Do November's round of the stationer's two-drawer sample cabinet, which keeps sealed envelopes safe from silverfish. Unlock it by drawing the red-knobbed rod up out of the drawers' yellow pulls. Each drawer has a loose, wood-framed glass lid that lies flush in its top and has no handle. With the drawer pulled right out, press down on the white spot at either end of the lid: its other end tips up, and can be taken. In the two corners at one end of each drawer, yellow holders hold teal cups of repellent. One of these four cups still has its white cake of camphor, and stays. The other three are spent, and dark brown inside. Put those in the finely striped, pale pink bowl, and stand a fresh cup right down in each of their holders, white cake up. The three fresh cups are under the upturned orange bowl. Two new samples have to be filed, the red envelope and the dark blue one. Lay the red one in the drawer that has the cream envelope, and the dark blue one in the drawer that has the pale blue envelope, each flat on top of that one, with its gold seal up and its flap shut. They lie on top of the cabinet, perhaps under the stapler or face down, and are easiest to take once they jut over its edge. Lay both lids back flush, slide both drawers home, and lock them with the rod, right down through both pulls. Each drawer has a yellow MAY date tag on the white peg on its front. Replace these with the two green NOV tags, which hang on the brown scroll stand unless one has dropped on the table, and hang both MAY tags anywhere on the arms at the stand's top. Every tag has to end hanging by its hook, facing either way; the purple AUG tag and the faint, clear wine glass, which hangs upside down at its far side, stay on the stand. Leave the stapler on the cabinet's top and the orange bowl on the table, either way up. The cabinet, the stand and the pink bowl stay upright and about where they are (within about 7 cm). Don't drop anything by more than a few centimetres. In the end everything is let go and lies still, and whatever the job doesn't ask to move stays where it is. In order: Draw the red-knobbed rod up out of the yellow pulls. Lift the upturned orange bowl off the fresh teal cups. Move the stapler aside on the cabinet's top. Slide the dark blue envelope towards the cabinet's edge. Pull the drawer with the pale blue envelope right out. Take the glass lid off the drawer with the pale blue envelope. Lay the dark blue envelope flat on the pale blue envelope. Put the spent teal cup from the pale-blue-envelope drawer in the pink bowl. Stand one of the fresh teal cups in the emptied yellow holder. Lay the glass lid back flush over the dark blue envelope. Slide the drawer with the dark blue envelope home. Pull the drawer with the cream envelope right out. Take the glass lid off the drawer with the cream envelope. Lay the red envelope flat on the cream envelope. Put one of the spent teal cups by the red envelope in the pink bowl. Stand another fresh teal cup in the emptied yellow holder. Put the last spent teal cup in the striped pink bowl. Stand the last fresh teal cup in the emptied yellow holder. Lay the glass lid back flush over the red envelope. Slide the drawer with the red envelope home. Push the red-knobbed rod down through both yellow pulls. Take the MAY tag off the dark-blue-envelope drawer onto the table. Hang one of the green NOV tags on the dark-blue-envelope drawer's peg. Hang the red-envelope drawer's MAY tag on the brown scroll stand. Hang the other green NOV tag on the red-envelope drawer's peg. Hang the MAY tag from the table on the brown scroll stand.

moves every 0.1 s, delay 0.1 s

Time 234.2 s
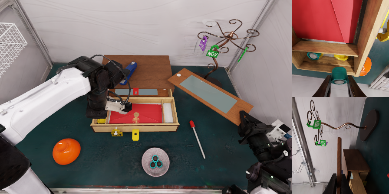C552 R590619326491508599506600493006 L458634329477597510503511401025

L501520499493501504490
L500509498496501502490
L500503498
L500501497
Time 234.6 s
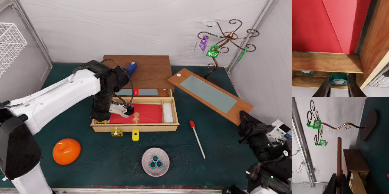C552 R590619326491508599506600493006 L459640330473596504502505400025

L500501497
L500501498
L500501497
L500501498
L500501498
L499501498
L499500498
L500500498
L499500498
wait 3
L500504499499500501490
L500508499498500502490
L500511499497500502490
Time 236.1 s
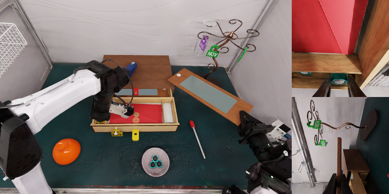C552 R590619326491508599506600493006 L458640330472596503502503400025

L500513499496500503490
L500510499497499502490
L499507499
L499503500
